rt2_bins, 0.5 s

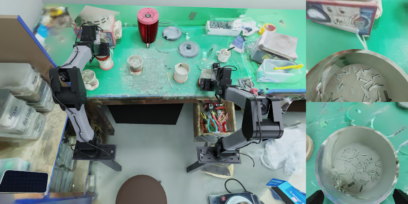R 389 -293 72, 68 2 -73, 3 -100 0, 92. L 540 333 156, 69 4 -73, 5 -100 -1, 83. Camera -166 27 892, 46 0 -89, 2 -100 1

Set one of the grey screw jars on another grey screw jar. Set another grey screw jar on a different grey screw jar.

0 142 128 115 128 127 127 0 128 128 117 127 129 129 32
